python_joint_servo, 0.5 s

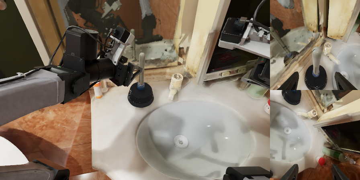R joints 3 51 83 -82 0 -63, 188 -215 318, 62 4 -78, 72 -41 55, 58. L joints -20 68 39 5 24 9, 329 43 201, 65 -66 -39, -71 -70 1, 65. Camera -84 22 543, 67 2 -74, 2 -100 0
right.servo_j([0.045, 0.892, 1.447, -1.436, -0.006, -1.104])
right.gripper.move(0.058)
left.servo_j([-0.353, 1.188, 0.676, 0.093, 0.416, 0.162])
left.gripper.move(0.065)

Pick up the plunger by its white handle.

right.servo_j([0.008, 0.860, 1.438, -1.447, -0.033, -1.187])
right.gripper.move(0.057)
left.servo_j([-0.354, 1.240, 0.664, 0.136, 0.419, 0.176])
